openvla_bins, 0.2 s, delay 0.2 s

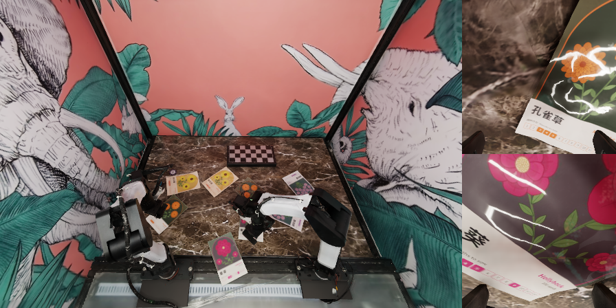R 126 353 832, 14 74 65, 72 -53 45, 89. L -362 265 866, -11 61 78, 95 30 -10, 94. Camera 883, 1 -64 -77

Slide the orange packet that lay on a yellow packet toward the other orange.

139 117 134 138 139 140 244 128 128 128 136 91 83 255
